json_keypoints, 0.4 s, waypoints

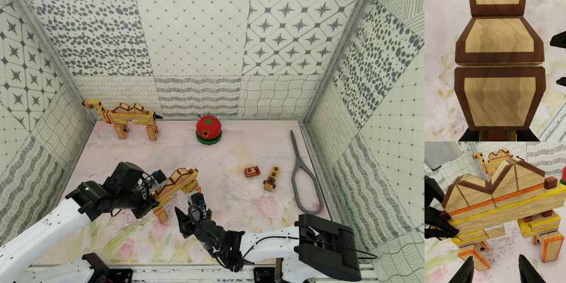R 192 29 153, 76 61 -23, 55 -79 -28, 50. L 210 132 164, 34 -37 -86, -76 -64 -2, 31. Camera -107 -68 869, 63 0 -77, -1 -100 0
{"right": {"points": [100.9, -43.9, 180.5, 172.8, 56.7, 162.9, 211.0, 1.9, 143.2]}, "left": {"points": [170.0, 176.7, 267.3, 190.8, 115.2, 163.2, 230.0, 148.2, 164.1]}}

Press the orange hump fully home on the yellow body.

{"right": {"points": [100.9, -43.9, 180.5, 173.0, 56.5, 162.7, 210.8, 2.1, 143.3]}, "left": {"points": [166.4, 178.4, 262.1, 197.4, 125.3, 158.6, 212.8, 138.1, 158.6]}}
